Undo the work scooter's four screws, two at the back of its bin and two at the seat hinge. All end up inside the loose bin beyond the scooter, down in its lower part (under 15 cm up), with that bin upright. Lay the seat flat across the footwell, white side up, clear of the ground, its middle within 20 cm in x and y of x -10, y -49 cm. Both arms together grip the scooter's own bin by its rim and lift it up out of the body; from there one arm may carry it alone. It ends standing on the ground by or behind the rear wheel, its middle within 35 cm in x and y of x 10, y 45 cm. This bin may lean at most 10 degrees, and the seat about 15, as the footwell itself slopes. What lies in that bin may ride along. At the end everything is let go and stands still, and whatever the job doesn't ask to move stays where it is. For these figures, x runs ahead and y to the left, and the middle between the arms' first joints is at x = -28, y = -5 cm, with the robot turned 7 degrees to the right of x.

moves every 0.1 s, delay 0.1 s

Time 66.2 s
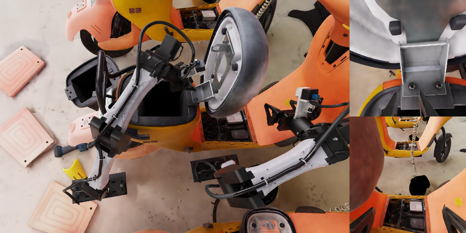C575 R601647304486555582599503514092 L531671328573568497507488401027

L507501492498502498500
L506501492497502498500
L506500491497502499500
L506498491497502499500
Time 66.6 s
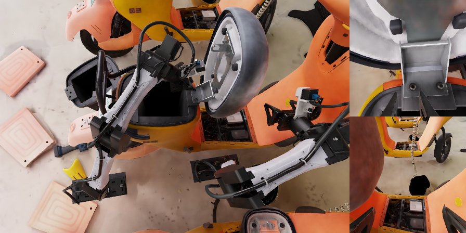C575 R601647304486555582599503514092 L531672328573568497507488401027

L506498492497502498500
L507497493498502498500
L507497493499502498500
L507497494499502498500
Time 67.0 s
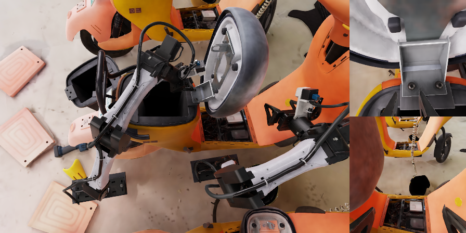C575 R601647304486555582599503514092 L531672327573568496506487401027

L507497493498502498500
L507497493499502498500
L507497494499502498500
L507497493498502498500
L507497494499502498500
L507497494499502498500
L507497494499502498500
L507497494499502498500
L509498492499503498500
L511499492500503499500
L509500494
L508502496
L506504498499502500500
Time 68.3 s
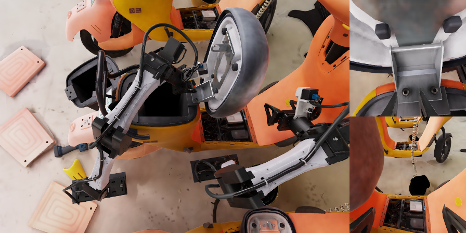C575 R601647304486555582599503514092 L533672325573568494504487401027

L504507498
L504509499
L503509499498501501500
L503510499
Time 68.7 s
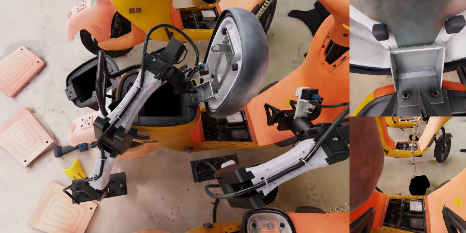C575 R601647304486555582599503514092 L534673325573568493503487401027

L503511500
L502510500498500501500
L502510499
L503512500497500501500
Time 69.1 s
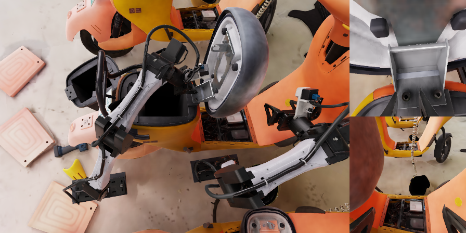C575 R601647304486555582599503514092 L535674325573568493503487401027

L502514499496501502500
L502515498496501502500
L502512499
L502513499
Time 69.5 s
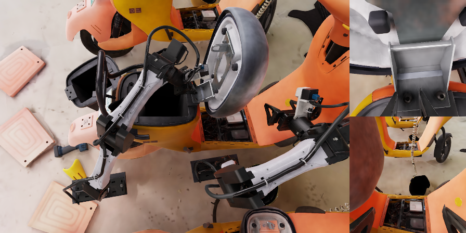C575 R601647304486555582599503514092 L535676325572569492503485401027

L502515499497500502500
L501517498496500502500
L501519498496500503500
L501521498496500503500
L501523498495500503500
L500500500500500500500
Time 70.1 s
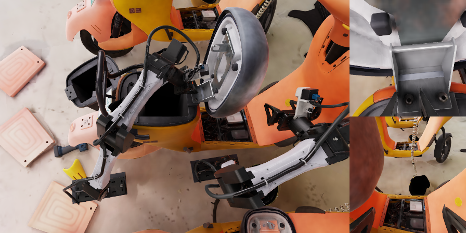C575 R601647304486555582599503514092 L535676326573568492503485401027

hold
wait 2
L499498500
L498495499501500500500
L498493500
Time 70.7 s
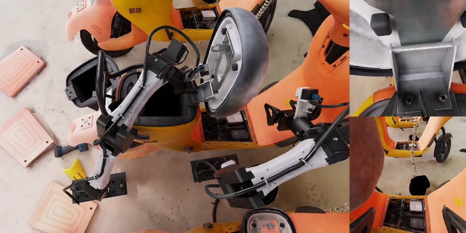C575 R601647304486555582599503514092 L535676326572569492503485401027

L495493500501499499500
L493492500
L492492500
L491492500500498500500
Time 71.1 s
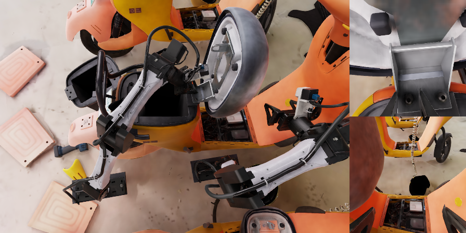C575 R601647304486555582599503514092 L535676326573568492503485401027

L490492499
L491495499
L492497498499499501500
L492499499
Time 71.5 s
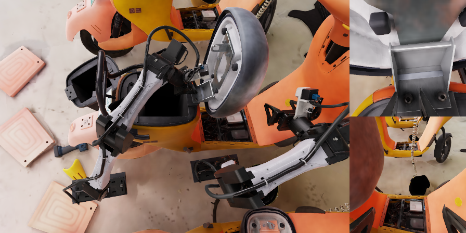C575 R601647304486555582599503514092 L535676326573568492503485401027

L493501500
L493502500498498501500
L493503500498498502500
L493505500497499502500
L493507500497499502500
L494508501498499502500
L494510502497498502500
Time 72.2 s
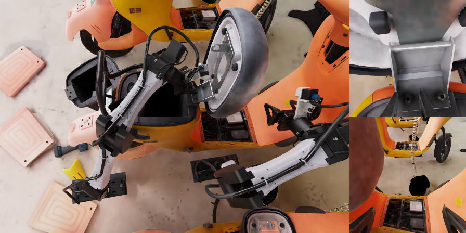C575 R601647304486555582599503514092 L535676326573568492503485401027

L494513501496498503500
L494515501496499503500
L494516501496499503500
L494518502496499503500
L494520502495498503500
L494522502495498504500
L494524502494498504500
L494526502495498505500
L494528502494498505500
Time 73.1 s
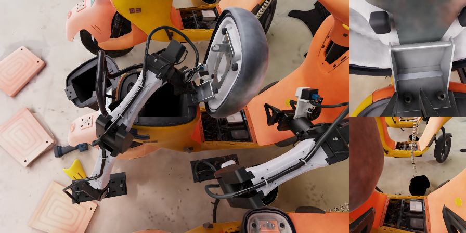C575 R601647304486555582599503514092 L535676326573568491503484401027

L500500500500500500500
L500500500
L499501501
L498501502
L498501502500500500494
L498501502500500500494
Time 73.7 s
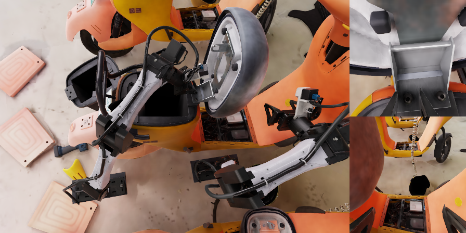C575 R601647304486555582599503514092 L535676325573567491503484401026

L498501502500499500488
L498501502500499500488
L498501502500499500491
L498501501499500500493
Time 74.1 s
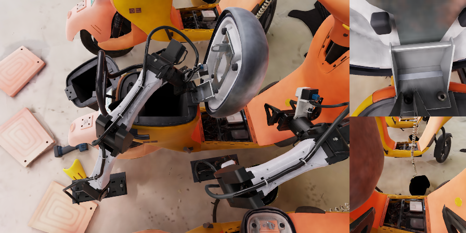C575 R601647304486555582599503514092 L535676326573567491503484401012

L498501501499500500495
L498501501500499500495
L498501502500499500504
L498502503
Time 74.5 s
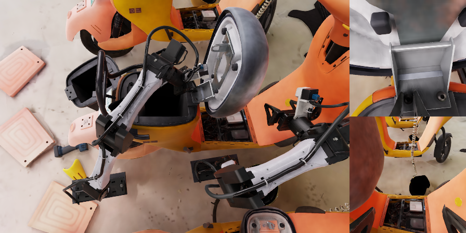C575 R601647304486555582599503514092 L535676326573567491503484401012

L498502503499491501500
L498501503499482501500
L497502503499475502500
L498502503499471503500
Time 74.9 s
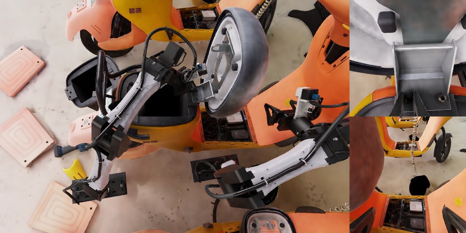C575 R601647304486555582599503514092 L535676326576565499513483402012

L498502503499469504500
L497502503499468504500
L497503504498467504500
L497503504498466504500
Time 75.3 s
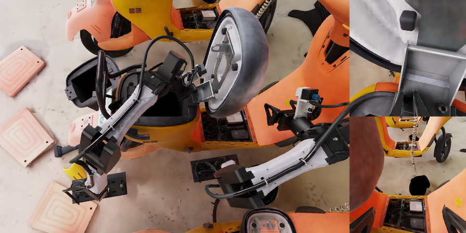C575 R601647304486555582599503514092 L534676326572567518537484408012

L496503504499466503500
L496503504499466502500
L496503503500467502500
L496503503500467502500
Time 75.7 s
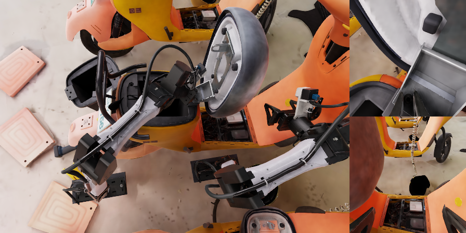C575 R601647304486555582599503514092 L534676326562569538563485424012

L496503503500467501500
L496503503500467500500
L496502503501467500500
L496502503501467500500
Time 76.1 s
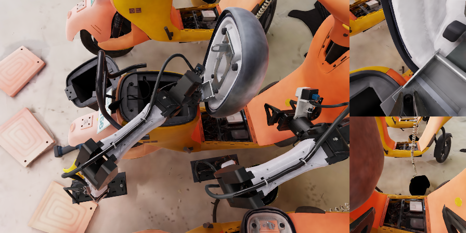C575 R601647304486555582599503514092 L534676327546570555583487446012

L496502504501467500500
L496502503500467499500
L497496504501475499500
L497491505501484499500
